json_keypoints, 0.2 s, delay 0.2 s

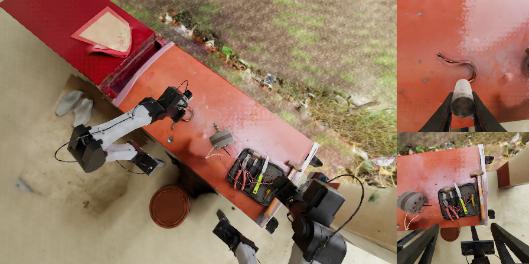R 283 -262 273, 42 1 -91, -9 -99 -6, 92. L 309 273 108, 45 -4 -89, -14 -99 -2, 33. Camera 124 16 894, 19 15 -97, 63 -78 0
{"right": {"points": [232.0, -263.5, 381.7, 287.9, -206.5, 276.0, 277.3, -318.0, 269.8]}, "left": {"points": [255.9, 278.2, 215.0, 305.8, 247.3, 107.0, 313.0, 299.4, 108.2]}}

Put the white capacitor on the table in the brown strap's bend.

{"right": {"points": [246.5, -211.1, 359.6, 308.1, -158.8, 254.7, 280.9, -267.2, 244.7]}, "left": {"points": [290.3, 300.0, 201.9, 340.3, 285.3, 93.3, 343.6, 305.0, 94.1]}}
